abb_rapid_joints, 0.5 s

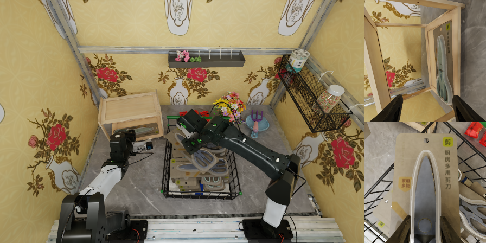R joints 52 105 109 -68 7 11, 287 22 226, 36 26 -90, 63 -78 3, 38. L joints 1 72 32 13 5 90, 381 300 150, 89 -6 -45, -45 0 -89, 67. Camera -127 57 884, 64 0 -77, -1 -100 0
T_ROB_R: MoveAbsJ [52.3,105.1,108.7,-67.8,7.0,10.6], vmax, fine, tool0;
T_ROB_R: g_MoveTo 37.7;
T_ROB_L: MoveAbsJ [0.7,71.7,32.2,13.0,4.5,89.9], vmax, fine, tool0;
T_ROB_L: g_MoveTo 66.9;

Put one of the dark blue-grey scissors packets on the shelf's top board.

T_ROB_R: MoveAbsJ [49.5,103.6,115.2,-70.6,0.5,0.1], vmax, fine, tool0;
T_ROB_R: g_MoveTo 0.0;
T_ROB_L: MoveAbsJ [-2.7,55.1,28.4,5.7,14.5,92.4], vmax, fine, tool0;
T_ROB_L: g_MoveTo 68.0;
